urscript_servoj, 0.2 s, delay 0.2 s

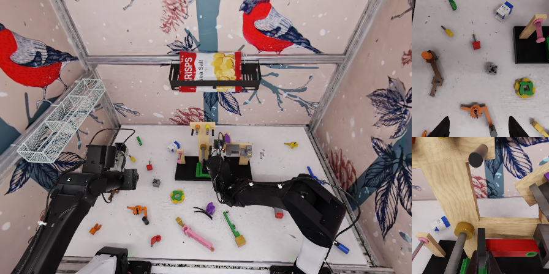R joints 49 103 56 31 37 19, 398 0 171, 95 19 -23, 16 -98 -16, 8. L joints -3 54 59 -58 -2 -4, 249 292 213, 60 -1 -80, 0 -100 1, 59. Camera -120 -6 802, 70 4 -72, 3 -100 -2
servoj([0.8620, 1.7983, 0.9745, 0.5332, 0.6390, 0.3316]) # right
rq_move(233) # right
servoj([-0.0561, 0.9370, 1.0259, -1.0097, -0.0306, -0.0650]) # left
rq_move(91) # left

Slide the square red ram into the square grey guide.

servoj([0.8504, 1.7836, 0.9582, 0.5341, 0.6480, 0.3326]) # right
rq_move(255) # right
